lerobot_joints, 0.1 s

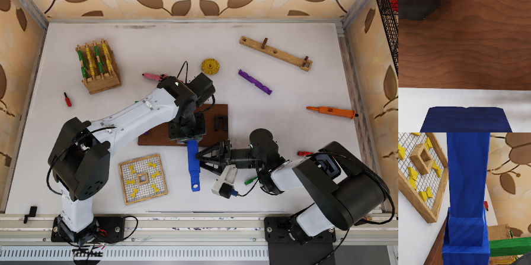R joints 33 99 16 63 -55 -88, 188 -22 96, 1 98 -20, 31 18 93, 37. L joints -45 119 94 -66 13 -51, 254 5 76, -16 -16 -98, 13 -98 14, 30. Camera 7 -18 856, 33 0 -94, 0 -100 0
{"right_j1.pos": 32.6, "right_j2.pos": 99.2, "right_j3.pos": 16.1, "right_j4.pos": 63.0, "right_j5.pos": -54.9, "right_j6.pos": -88.5, "right_grip.pos": 36, "left_j1.pos": -44.5, "left_j2.pos": 118.7, "left_j3.pos": 94.1, "left_j4.pos": -65.7, "left_j5.pos": 12.7, "left_j6.pos": -51.4, "left_grip.pos": 29}

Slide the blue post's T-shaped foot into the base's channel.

{"right_j1.pos": 33.9, "right_j2.pos": 102.1, "right_j3.pos": 17.8, "right_j4.pos": 65.6, "right_j5.pos": -52.7, "right_j6.pos": -87.2, "right_grip.pos": 37, "left_j1.pos": -44.5, "left_j2.pos": 118.7, "left_j3.pos": 94.1, "left_j4.pos": -65.7, "left_j5.pos": 12.7, "left_j6.pos": -51.4, "left_grip.pos": 0}
